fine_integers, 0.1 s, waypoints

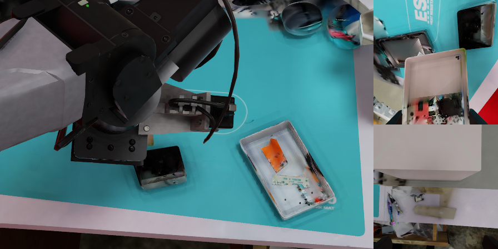R 276 -355 316, 46 2 -89, 0 -100 -2, 92. L 306 158 130, 37 30 -88, -92 3 -38, 60. Camera -2 -6 703, 45 12 -88, 6 -99 -11
27575,-35513,31600,-30295,101,-7424,9200,30639,15831,13021,-18957,18456,-797,6033

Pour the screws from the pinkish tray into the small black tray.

27570,-35514,31618,-30294,98,-7433,9200,30841,15565,13048,-15867,18341,98,4940
